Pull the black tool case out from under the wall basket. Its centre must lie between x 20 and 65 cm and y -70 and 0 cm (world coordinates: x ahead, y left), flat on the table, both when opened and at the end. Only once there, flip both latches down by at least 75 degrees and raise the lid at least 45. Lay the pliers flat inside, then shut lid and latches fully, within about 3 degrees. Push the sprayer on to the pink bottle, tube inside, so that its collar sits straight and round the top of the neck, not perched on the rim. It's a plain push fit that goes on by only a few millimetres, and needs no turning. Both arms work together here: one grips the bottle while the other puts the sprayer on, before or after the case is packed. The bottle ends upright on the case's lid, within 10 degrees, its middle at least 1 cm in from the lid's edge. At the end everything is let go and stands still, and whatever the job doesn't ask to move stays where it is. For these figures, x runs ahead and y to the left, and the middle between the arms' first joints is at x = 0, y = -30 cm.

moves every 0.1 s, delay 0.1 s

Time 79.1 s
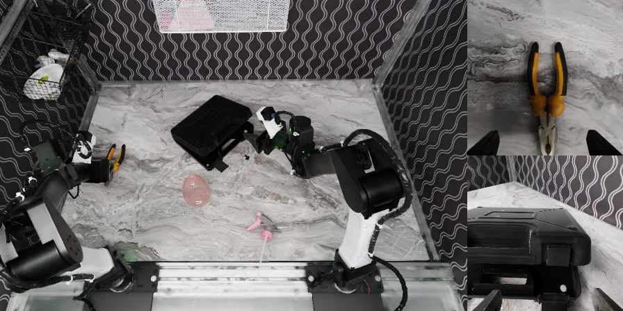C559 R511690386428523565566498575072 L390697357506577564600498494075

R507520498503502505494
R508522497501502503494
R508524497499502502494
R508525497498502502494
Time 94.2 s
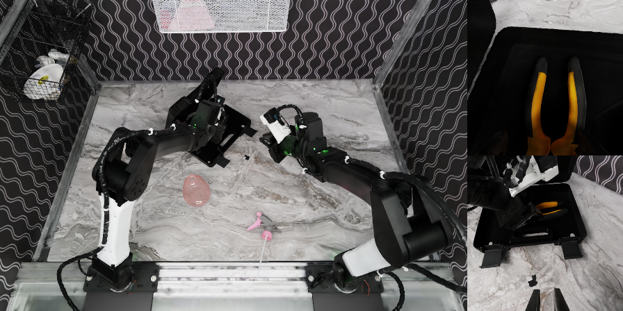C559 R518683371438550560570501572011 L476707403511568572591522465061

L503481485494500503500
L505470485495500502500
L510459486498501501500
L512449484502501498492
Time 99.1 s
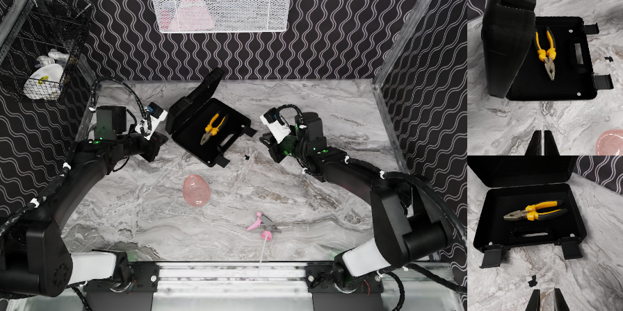C559 R518683371438550560570501572011 L445674368549564559578497438004

L477488525501505498500
L479488524501504498500
L480488526502503499500
L481488528502501499500
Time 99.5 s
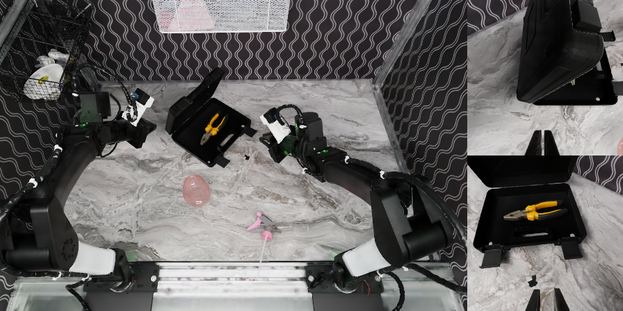C559 R518683371438550560570501572011 L436670377549563560579497438004

L481488529
L489490532502499499500
L500493534
L515496536
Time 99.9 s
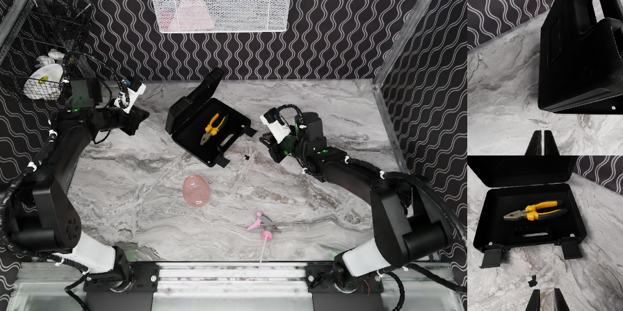C559 R518683371438550560570501572011 L431666387548562562580498440004

L524499538
L520501526
L521501521501499499500
L521500520503497499500
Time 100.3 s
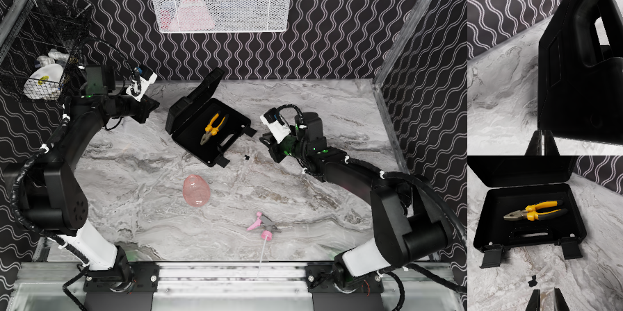C559 R518683371438550560570501572011 L439667394550563560579496438004

L528500515504497500500
L535502508504498500500
L533509497503498500500
L528517489500497501500
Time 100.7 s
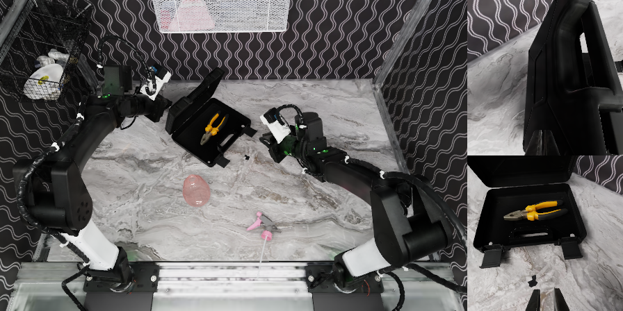C559 R518683371438550560570501572011 L450669394549562561579498438004

L517510491501497501500
L520508493501498502500
L523510494501499502500
L519509496
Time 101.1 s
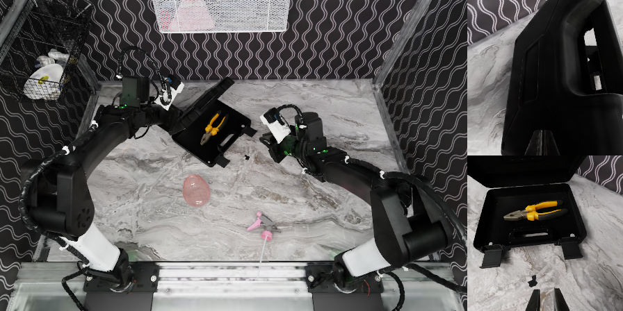C559 R518683371438550560570501572011 L456674390547565560580498440004

L518520494496501503500
L513528495493501506500
L509526497493500505500
R497501500 L511534501490501505500
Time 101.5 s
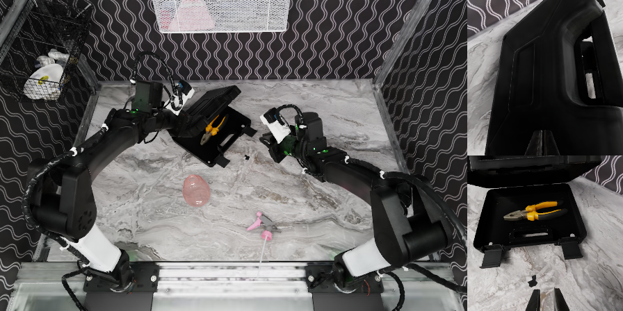C559 R518683371438550560570501572011 L462679387545569557579499438004

R494501500502501501500 L510536506488501506500
R487506497504500501500 L509533513489502501500
R479512493505500502500 L509529514490502496500
R473524485502498502500 L504525512491502491500
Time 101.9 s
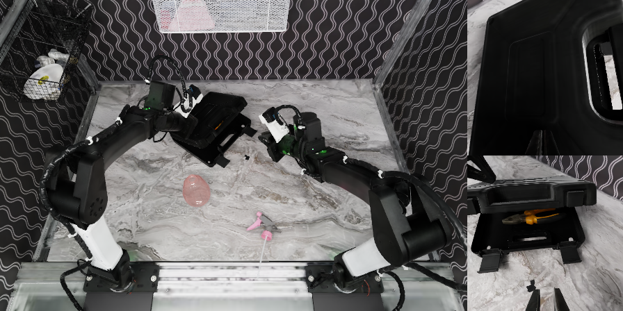C559 R514682371437547562569498572011 L466687390544575550578496437004

R472532481500498502500 L502522512491502489500
R480524486 L498516512493501490500
R480522486501499503500 L497514514494500490500
R480519487502500503500 L498513514494501489500
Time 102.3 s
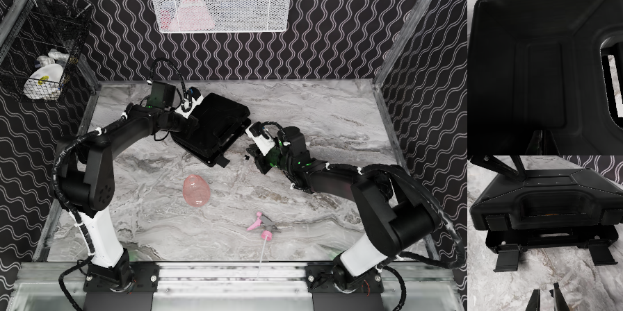C559 R506691366435548559567499574011 L466693392550575544577485438004

R481520486501499502500 L499512514494501490500
R485521485 L497514514495501491500
R491517488499499501500 L497514512495500492500
R493516488 L496514510496500493500
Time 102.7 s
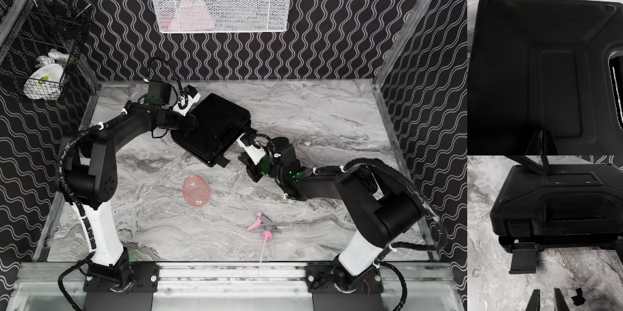C559 R500697362433547558565499576011 L465695395556573540576476439004

R495515488498499500500 L496514511496500494500
R495515488497499499500 L496512510497500495500
R496514489497499499500 L496511511498500496500
R497514489497499499500 L496512508497500497500
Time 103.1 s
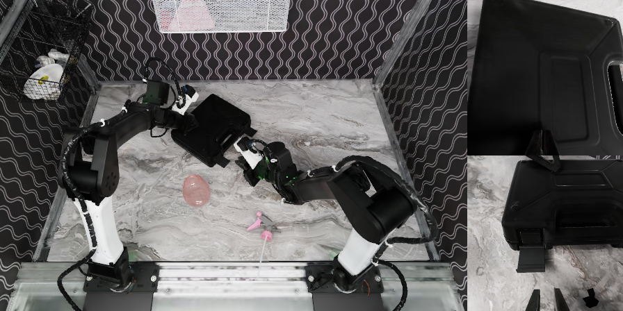C559 R498700361432547557564499577011 L465697397558571539575472440004

R498514489497499499500 L495514508497500497500
R498514489497499499500 L494515508497499497500
R498514489497499499500 L494516507496499497500
R500512490497500499500 L494516506497499498500
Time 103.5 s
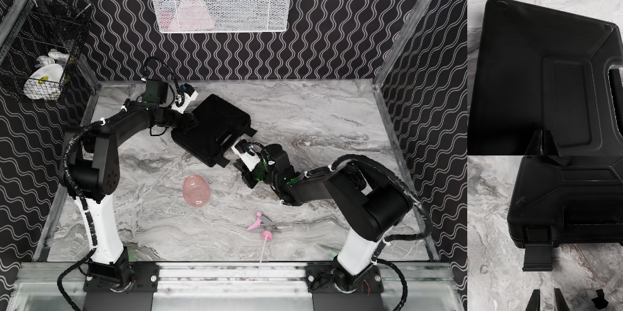C559 R497701359432548555563499578011 L465697398560570539574469440004

R501511491 L494516505497499499500
R502509492 L494516504497499500500
R502508493 L494516504497499500500
R502509493 L494516503497500500500
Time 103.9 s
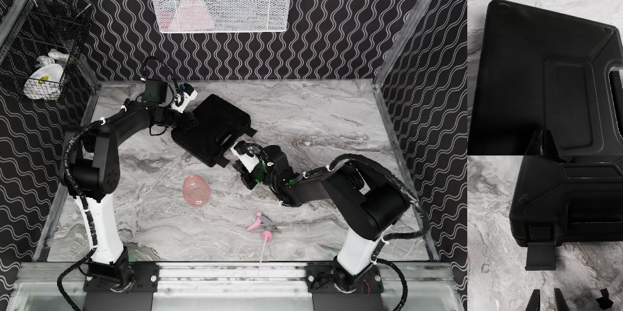C559 R496702359432548555563499578011 L465697399561569539574468440004

R502509492 L495516502497500501500
R502508493 L495516499496499502500
R501504496 L495516497496499502500
L495516497496499502500
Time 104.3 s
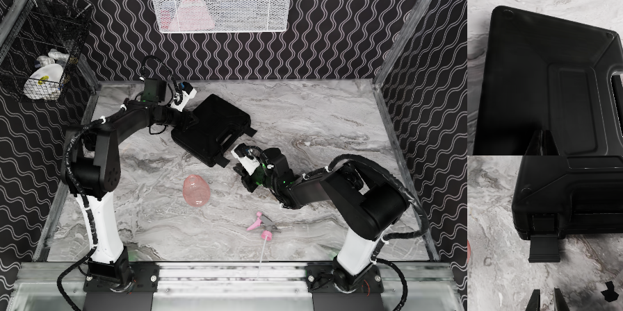C559 R497704357432550554563501578011 L464697400563568539573467440004

L496515496496499502500
L496515496496499503500
L496515496496499503500
L496515495496499503500
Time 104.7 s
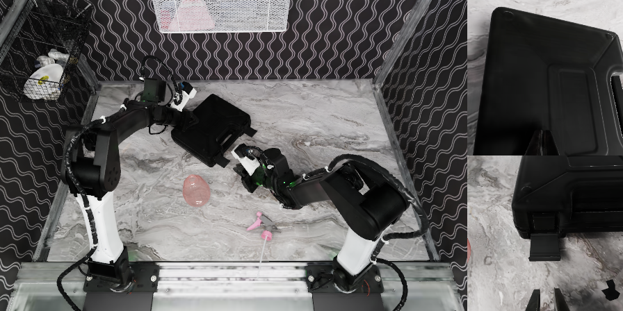C559 R497704357432550554563501578011 L464697400563567539573467440004

R497501503502499501500 L496515495496499503500
R495502506504499503500 L496515495496499503500
R494517505502499501500 L496515495496499503500
R494529504500499500500 L496515495496499503500
R495528503499499499500 L496515495496499503500
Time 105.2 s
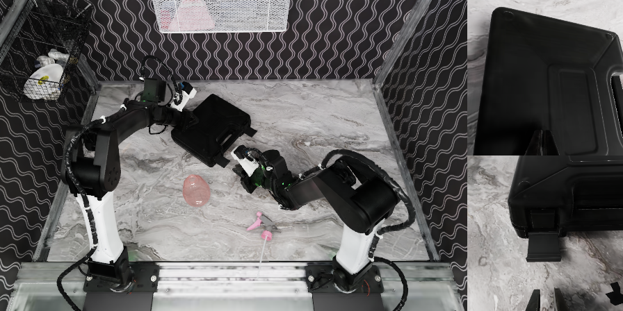C559 R496710358432550554563501578011 L464697400563567539573467440004

R496514503 L496515495496499503500
R497502503 L496515495496499503500
R496504503 L496515495496499503500
R494505506499500498500 L496515495496499503500
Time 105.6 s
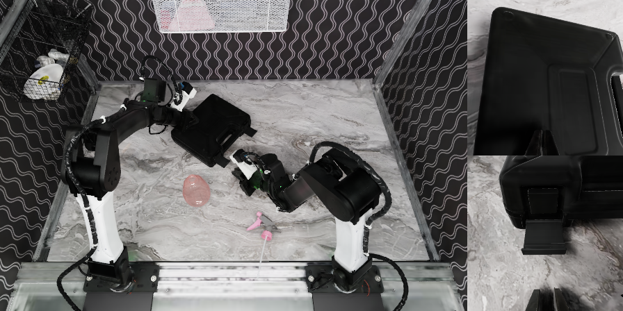C559 R495713358432549554562501578011 L464697400563567539573467440004

R485504512 L496515495496499503500
R478504517499500499500 L496515495496499503500
R483504513 L496515495496499503500
R492504507 L496515495496499503500
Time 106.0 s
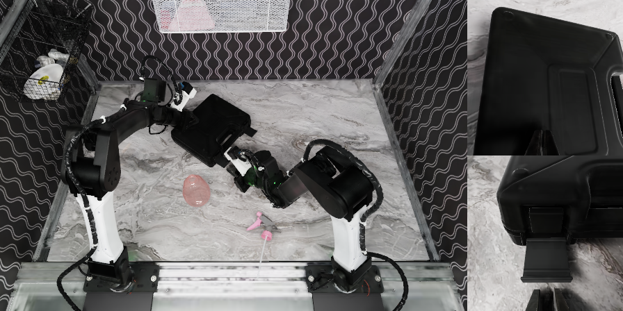C559 R489713362431548554562500579011 L464697400563567539573467440004

R500504501497500497500 L496515495496499503500
R502502499496500496500 L496515495496499503500
R500495501496500496500 L496515495496499503500
R498488502496500496500 L496515495495499503500
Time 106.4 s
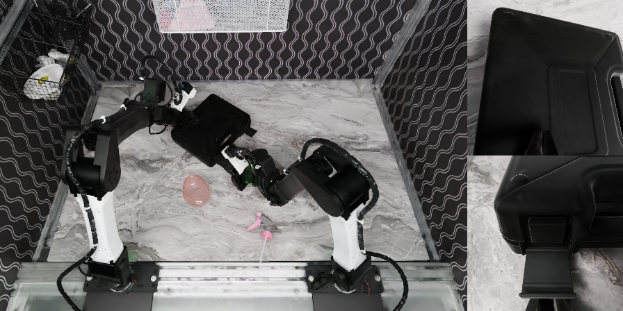C559 R489713363431549553562501579011 L464697401563567539573467440004

R494479506498500498500 L496515495495499503500
R490469509501500500500 L496515495495499503500
R490470509503500502500 L496515494495499503500
R491470510504500503500 L496515494495499503500
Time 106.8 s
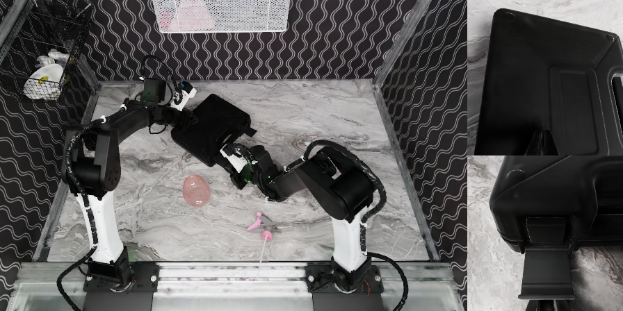C559 R489713363434555551562502578011 L464697401563567540573467440004

R491470510506500504500 L496515493495499503500
R491470510506500505500 L496515494495499503500
R489470512506500505500 L496515493495499503500
R487471513506500505500 L496515493495499503500
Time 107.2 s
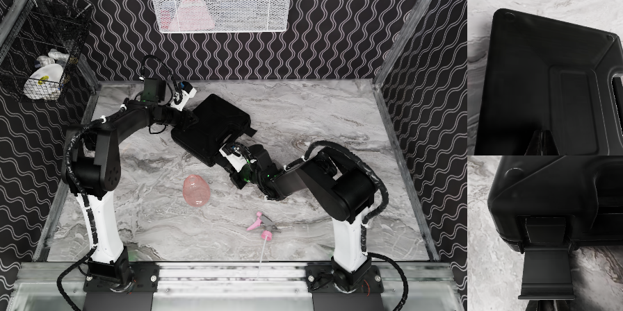C559 R489713363435557551563502578011 L464697401563567540573467440004

R485472515506500505500 L496515493495499503500
R484472516507500505500 L497514493495500502500
R483473517507500506500 L498514492495500502500
R484475517507500506500 L499514491495500502500
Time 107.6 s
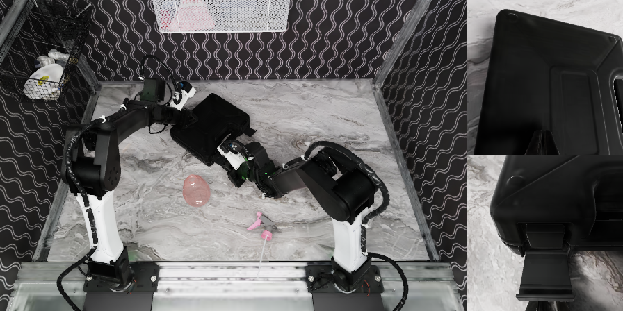C559 R487711364435556551563502578011 L464697402562567541573469440004

R485480515506499505500 L499514491495500502500
R488486512505499503500 L499514491495500502500
R491491508504499502500 L499514490494500502500
R492492507503500502500 L499515490494500502500
